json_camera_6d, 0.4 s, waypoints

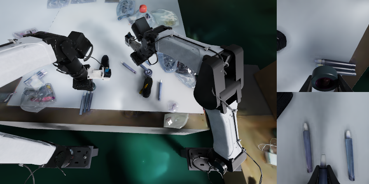R -8 -173 622, -31 8 95, 74 -60 29, 15. L -224 -30 528, 1 40 92, 17 90 -39, 42. Camera 554, -1 -42 -91
{"right": {"position": [-0.008, -0.173, 0.622], "rotation": [-0.594, -0.795, -0.124, 0.745, -0.601, 0.290], "gripper": 0.015}, "left": {"position": [-0.224, -0.030, 0.528], "rotation": [0.985, -0.162, 0.059, 0.172, 0.903, -0.393], "gripper": 0.042}}

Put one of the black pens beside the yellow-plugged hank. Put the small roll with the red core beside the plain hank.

{"right": {"position": [-0.020, -0.093, 0.570], "rotation": [-0.140, -0.984, -0.113, 0.986, -0.148, 0.072], "gripper": 0.012}, "left": {"position": [-0.260, -0.133, 0.582], "rotation": [0.964, -0.246, 0.102, 0.266, 0.880, -0.393], "gripper": 0.039}}
